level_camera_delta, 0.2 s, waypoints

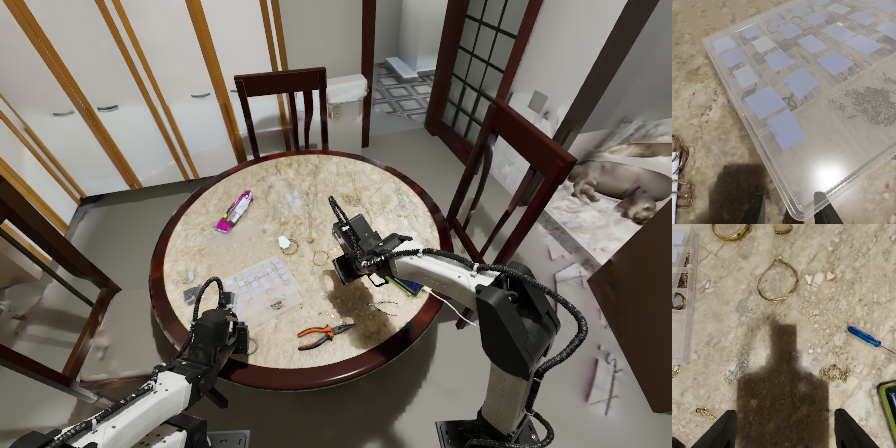R 19 673 482, -29 82 49, 86 0 51, 59. L -274 751 354, -2 66 76, 100 2 0, 29. Camera 799, -1 72 69, 100 2 0

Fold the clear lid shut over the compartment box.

R500497497500499500501 L504518475482497500501
